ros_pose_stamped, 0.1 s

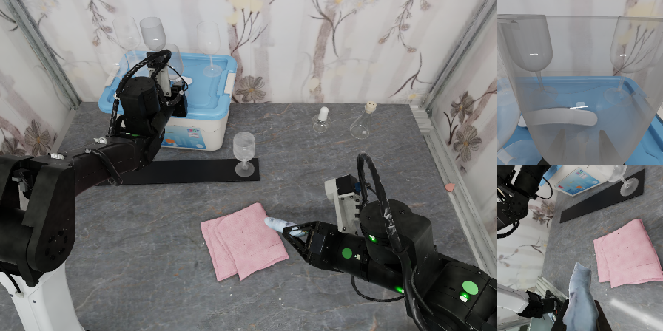R 203 -72 216, 49 71 -51, 16 -64 -75, 21. L 594 193 216, 98 -13 -15, -13 -99 0, 33. Camera -6 -2 712, 58 2 -81, 2 -100 -1
right_pose: {position: {x: 0.2034, y: -0.0719, z: 0.2158}, orientation: {x: -0.867, y: 0.037, z: -0.266, w: 0.420}}
right_gripper: {position: 0.0208}
left_pose: {position: {x: 0.5941, y: 0.1933, z: 0.2159}, orientation: {x: 0.758, y: -0.050, z: 0.649, w: 0.045}}
left_gripper: {position: 0.0328}

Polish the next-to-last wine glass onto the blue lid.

right_gripper: {position: 0.0000}
left_pose: {position: {x: 0.5936, y: 0.1942, z: 0.2099}, orientation: {x: 0.759, y: -0.047, z: 0.648, w: 0.042}}
left_gripper: {position: 0.0335}
